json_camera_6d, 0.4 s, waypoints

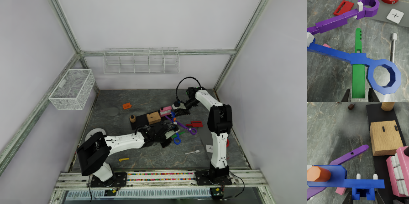R 163 86 902, -70 59 40, -27 -74 62, 26. L 110 228 787, 65 22 73, 42 70 -59, 23. Camera 871, 1 -64 -77
{"right": {"position": [0.163, 0.086, 0.902], "rotation": [-0.664, -0.320, -0.676, -0.272, -0.738, 0.617], "gripper": 0.026}, "left": {"position": [0.110, 0.228, 0.787], "rotation": [0.635, -0.683, -0.361, 0.415, 0.696, -0.586], "gripper": 0.023}}

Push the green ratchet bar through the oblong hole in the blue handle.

{"right": {"position": [0.160, 0.087, 0.901], "rotation": [-0.663, -0.315, -0.680, -0.280, -0.737, 0.615], "gripper": 0.014}, "left": {"position": [0.091, 0.223, 0.766], "rotation": [0.635, -0.683, -0.360, 0.415, 0.695, -0.586], "gripper": 0.023}}
